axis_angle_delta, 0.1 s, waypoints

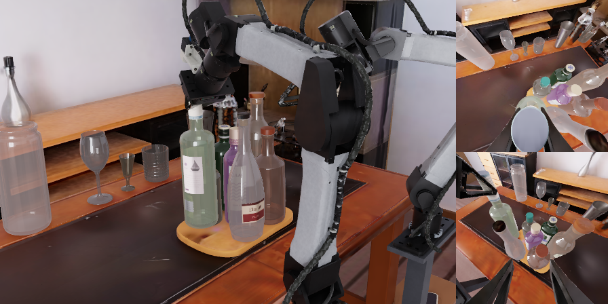R 290 -55 327, 72 43 -54, 51 -86 0, 54. L 388 133 336, 70 -23 -68, -30 -95 1, 29. Camera -349 820 594, 64 -69 -34, -73 -68 -1

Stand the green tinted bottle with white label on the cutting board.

right rotation: -0.17 0.34 0.92 0.9; gripper: 5.4
left position: 0.2 0.0 -0.2; rotation: 0.06 0.88 0.47 0.6; gripper: 0.0
